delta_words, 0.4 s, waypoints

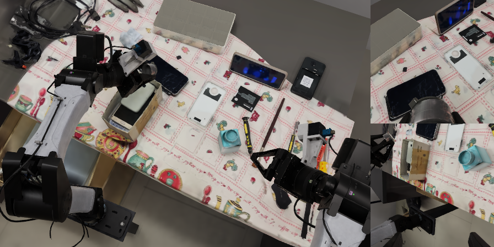R 169 758 176, -58 65 49, 66 73 -20, 65. L -98 850 440, 69 61 39, 45 7 -89, 39. Camera 1026, 0 94 33, 100 0 0

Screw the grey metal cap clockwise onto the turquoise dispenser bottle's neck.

R left 64 down 10 away 4 tipaway 4 ccw 5 tipleft 22 close 1 L right 89 up 59 near 85 tipaway 4 cw 19 tipright 26 close 4
